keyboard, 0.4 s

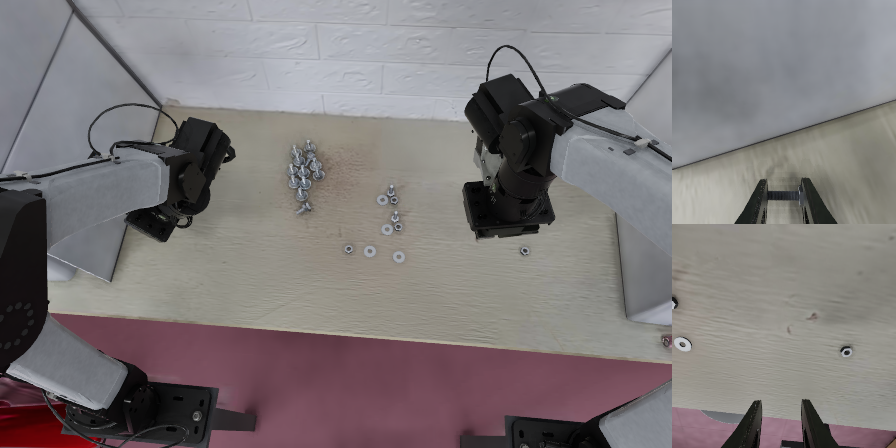R 196 614 264, 0 100 -3, 100 0 8, 30. L -334 663 332, -65 72 25, 36 1 93, 26. Camera 703, -4 91 41, 100 4 0

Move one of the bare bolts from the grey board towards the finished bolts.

R> d51 f35 s1 k1 e10 l1 x1 L> d64 r11 s3 k2 e25 l1 x5
